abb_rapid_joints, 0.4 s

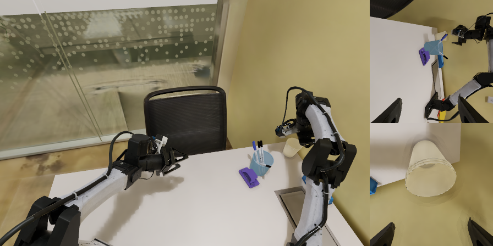R joints -15 134 132 -76 24 -100, 464 -503 140, 10 -43 -90, 99 -9 15, 90. L joints -21 80 46 2 46 -55, 303 64 190, 30 -88 -37, -6 -40 91, 69. Camera -109 52 817, 70 -1 -71, -1 -100 0
T_ROB_R: MoveAbsJ [-14.6,133.7,132.0,-75.9,23.6,-100.3], vmax, fine, tool0;
T_ROB_R: g_MoveTo 90.4;
T_ROB_L: MoveAbsJ [-20.8,79.7,45.7,1.7,46.1,-54.9], vmax, fine, tool0;
T_ROB_L: g_MoveTo 69.1;

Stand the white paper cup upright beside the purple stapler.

T_ROB_R: MoveAbsJ [-14.9,138.3,138.3,-78.2,20.5,-105.7], vmax, fine, tool0;
T_ROB_R: g_MoveTo 91.6;
T_ROB_L: g_MoveTo 69.8;
